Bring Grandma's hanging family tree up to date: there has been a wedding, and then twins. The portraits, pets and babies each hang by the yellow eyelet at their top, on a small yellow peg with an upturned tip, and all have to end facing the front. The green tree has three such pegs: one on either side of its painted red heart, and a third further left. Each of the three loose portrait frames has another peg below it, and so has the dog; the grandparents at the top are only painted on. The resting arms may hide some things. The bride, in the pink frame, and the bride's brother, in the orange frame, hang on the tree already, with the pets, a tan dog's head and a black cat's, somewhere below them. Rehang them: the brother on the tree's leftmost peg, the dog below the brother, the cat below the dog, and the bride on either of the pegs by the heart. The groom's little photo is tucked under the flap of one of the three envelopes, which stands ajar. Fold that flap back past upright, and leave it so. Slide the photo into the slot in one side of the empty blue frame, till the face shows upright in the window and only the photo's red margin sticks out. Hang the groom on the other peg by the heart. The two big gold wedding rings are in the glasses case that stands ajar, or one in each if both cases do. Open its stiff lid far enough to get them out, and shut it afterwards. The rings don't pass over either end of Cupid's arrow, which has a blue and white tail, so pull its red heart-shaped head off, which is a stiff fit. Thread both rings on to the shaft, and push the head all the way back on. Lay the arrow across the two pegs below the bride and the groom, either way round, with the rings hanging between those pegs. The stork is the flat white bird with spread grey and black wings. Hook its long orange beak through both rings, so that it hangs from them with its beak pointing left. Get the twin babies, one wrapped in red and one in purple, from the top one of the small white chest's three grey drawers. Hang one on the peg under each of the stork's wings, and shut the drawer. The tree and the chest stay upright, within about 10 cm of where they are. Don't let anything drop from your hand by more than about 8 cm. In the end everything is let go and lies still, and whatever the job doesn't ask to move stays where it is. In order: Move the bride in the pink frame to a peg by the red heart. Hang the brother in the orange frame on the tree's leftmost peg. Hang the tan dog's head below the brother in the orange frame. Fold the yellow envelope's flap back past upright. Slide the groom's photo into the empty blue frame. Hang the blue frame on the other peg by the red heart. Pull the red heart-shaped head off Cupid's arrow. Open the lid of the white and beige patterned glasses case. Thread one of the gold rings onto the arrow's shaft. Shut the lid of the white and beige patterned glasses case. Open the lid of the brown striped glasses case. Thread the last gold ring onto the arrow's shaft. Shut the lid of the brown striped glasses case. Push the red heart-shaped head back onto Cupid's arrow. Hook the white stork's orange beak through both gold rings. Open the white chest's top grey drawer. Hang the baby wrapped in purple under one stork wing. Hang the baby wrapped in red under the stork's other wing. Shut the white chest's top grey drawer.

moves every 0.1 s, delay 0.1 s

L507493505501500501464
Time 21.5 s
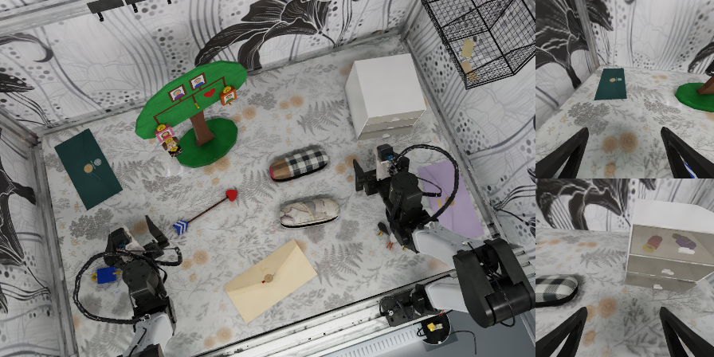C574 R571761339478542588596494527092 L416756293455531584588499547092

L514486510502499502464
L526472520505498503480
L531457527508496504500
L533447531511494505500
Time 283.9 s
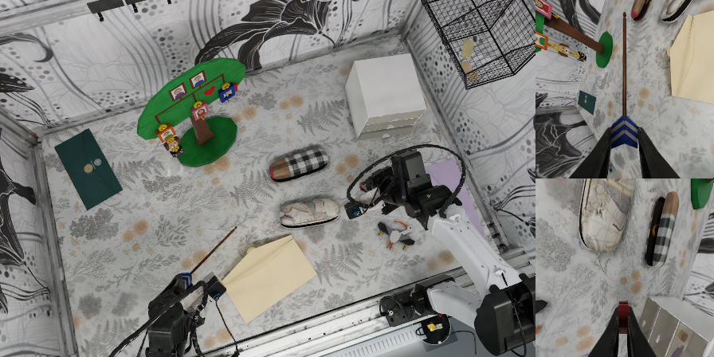C574 R566757319463586536462450578012 L456733259498571570558558443031

R533511516506507492490
R534511517506507491490
R534511517506508491490
R527516515505506492490
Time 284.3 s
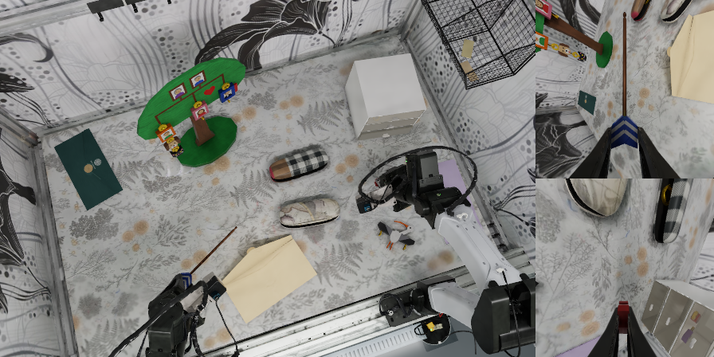C574 R577760322472586542466450579012 L456733259498571570558558443031

R519520513504504494490
R515521510502503495490
R511521509502503495490
R506519509502502496490
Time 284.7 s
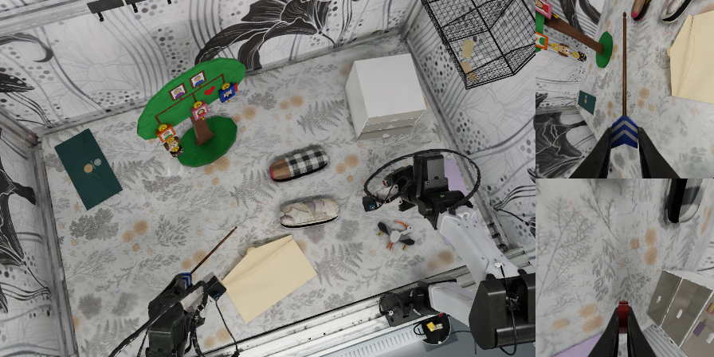C574 R582765324477586545467449580012 L456733259498571570558558443031

R504518508502501497490
R504516507501501497490
R503514506501501497490
R504513506501501497490
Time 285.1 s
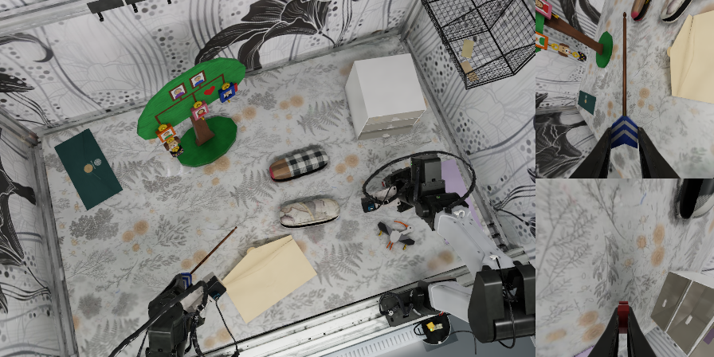C574 R583769325477586546467449579012 L456733259498571570558558443031

R504514505501501497490
R504515504500501497490
R504512504500502497490
R504509505500502497490
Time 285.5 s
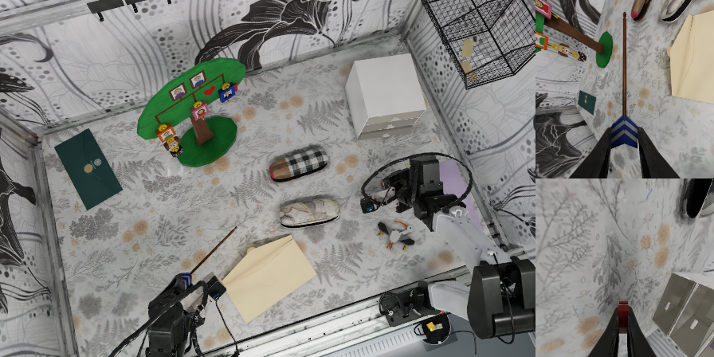C574 R583772325477585547466448579012 L456733259498571570558558443031

R504507505500502497490
R504507504500501497490
R504507502499501497490
R504507502499501497490
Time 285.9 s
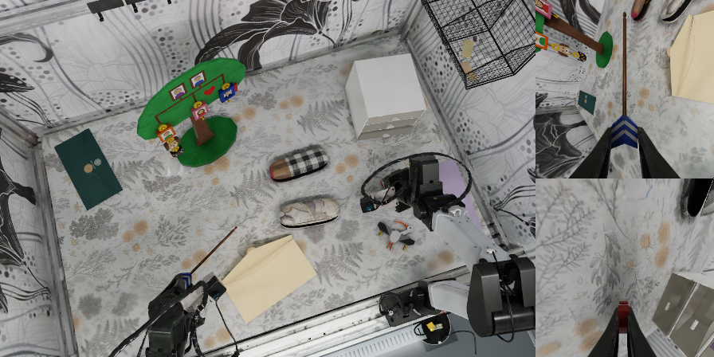C574 R583772325477585547466447578012 L456733259498571570558558443031

R504507502499502497490
R504507502499502497490
R504507502499502497490
R504507502499501497490
R503507502499501498490
R503506501
R502505501
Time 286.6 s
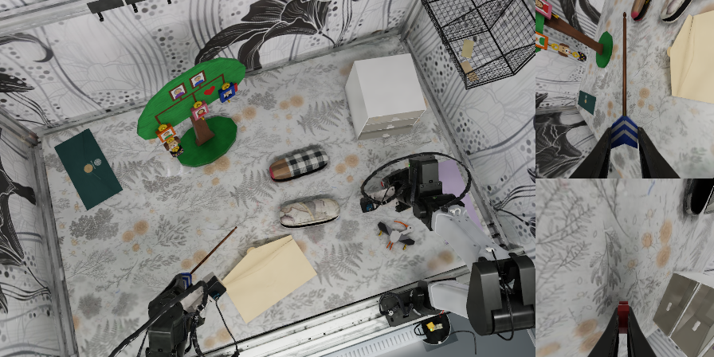C574 R583773326478585547466448578012 L456733259498571570558558443031

R503505501
R502504501
R502504501
R502504501
R502505501
R502504501
R502504501
R502503501
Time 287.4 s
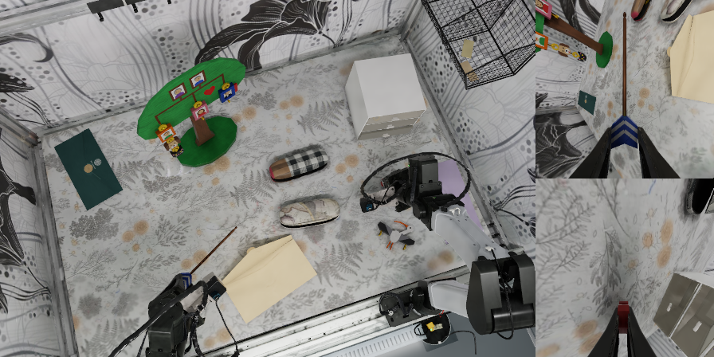C574 R583773326478585547466448578012 L456733259498571570558558443031

R502503501
R502503501
R502503501
R502503501
R502503501
R501501501
hold
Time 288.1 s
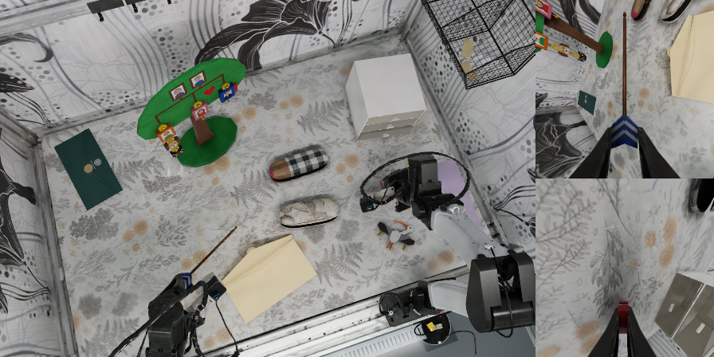C574 R583774326479586547466449579012 L456733259498571570558558443031

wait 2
R500500500500500499514
R500500500500500500510
R500500500500500500508
hold
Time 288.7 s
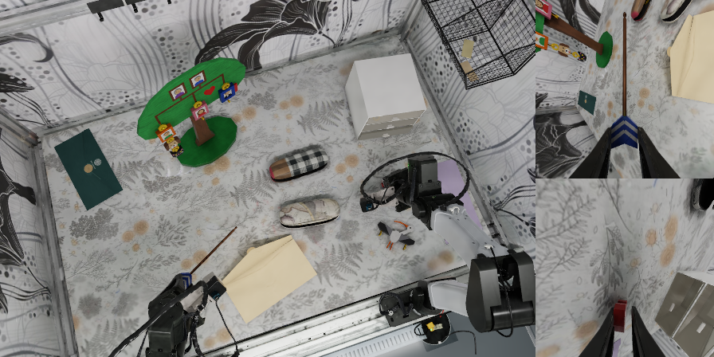C574 R584774326480586547466449579022 L456733259498571570558558443031

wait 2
R500498499499500500500
R500496498497499500500
R501495497496499500500
R501492498495499500500
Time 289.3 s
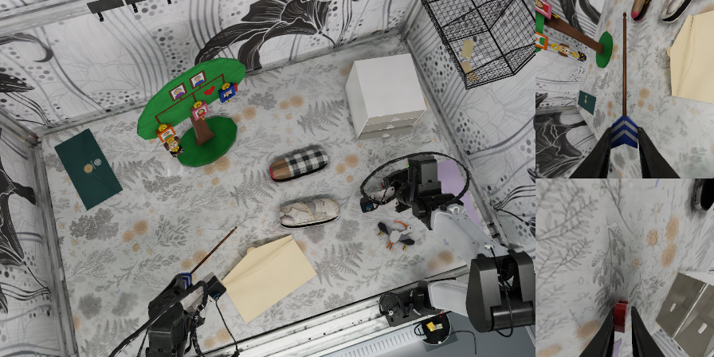C574 R584774325480587546466450580022 L456733259498571570558558443031

R501490498495499500500
R500490497495498501500
R500492496494498501500
R499492495494498501500
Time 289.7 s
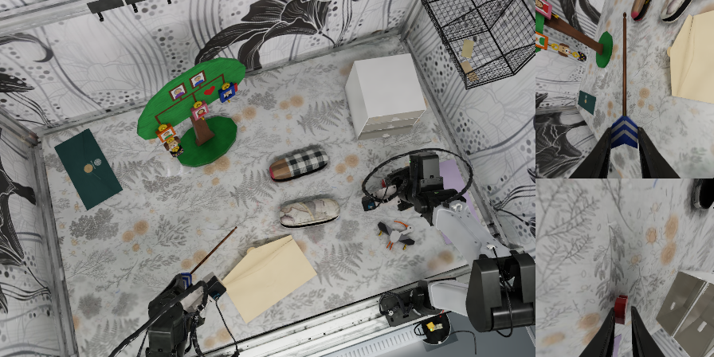C574 R585772325481588543466453581022 L456733259498571570558558443031

R499489494495498501500
R499487493495498501500
R501478490499499502500
R502467488504500502500
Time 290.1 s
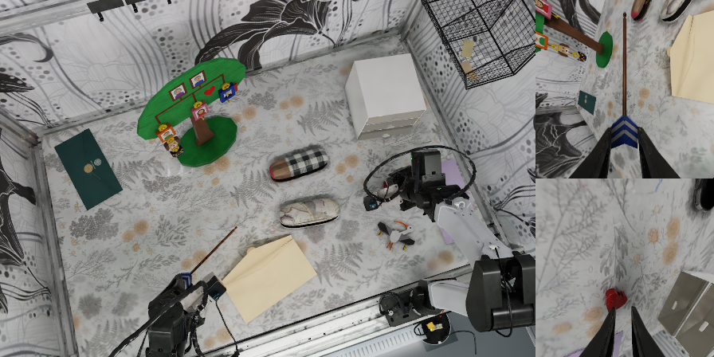C574 R585771324481590539465457583022 L456733259498571570558558443031

R502459487508501502500
R502458485509501502500
R502474487504501501500
R501489490
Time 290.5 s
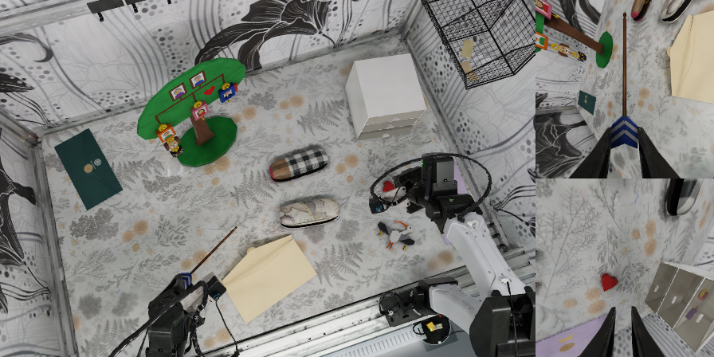C574 R586759322480585548465448578022 L456733259498571570558558443031

R501499493
R500500496
R500499497
R500498498
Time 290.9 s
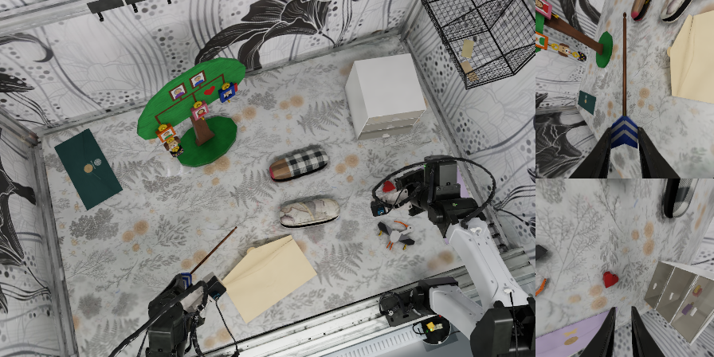C574 R586757320480586548465448578022 L456733259498571570558558443031

R500498498
R500498498
R500498498
R500498498
R500498499
R500497500
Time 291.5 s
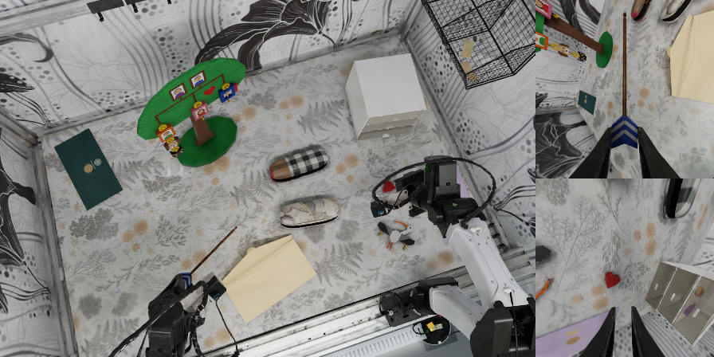C574 R586758319480586547465449579022 L456733259498571570558558443031

R500497501
R500496502
R500496502
R500496502
R500496502
R500496502
R500496502
R500496502
R500496502
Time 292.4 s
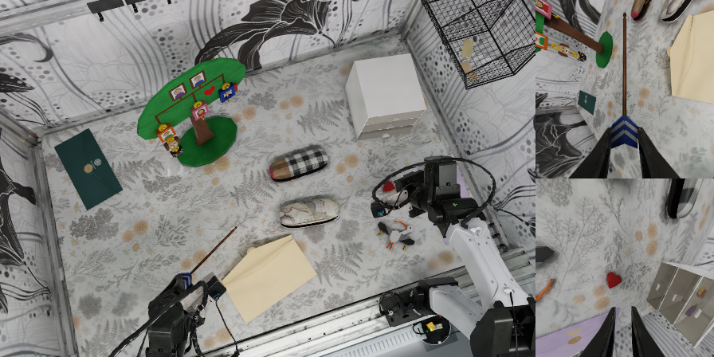C574 R586758319480587546466450579022 L456733259498571570558558443031

R500497502
R500498501
hold
hold
R493499494498502500479
